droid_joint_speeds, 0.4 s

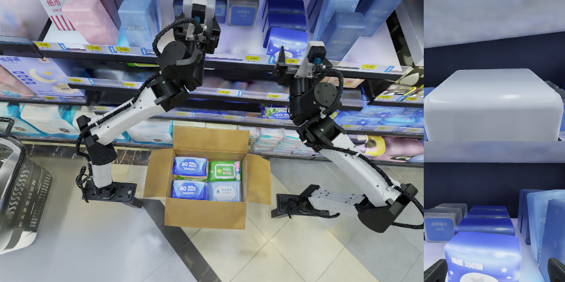R joints 44 68 71 12 43 -10, 338 -238 495, 98 0 18, 0 -100 1, 93. L joints -57 113 124 12 -54 26, 391 43 546, 97 -2 23, 0 -99 -11, 71. Camera -149 -21 966, 39 1 -92, 7 -100 2

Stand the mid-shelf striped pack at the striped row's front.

[0.00, 0.00, 0.00, 0.00, 0.00, 0.00, 0.00, -0.01, -0.38, -0.54, 0.11, -0.01, 0.01, 0.36]
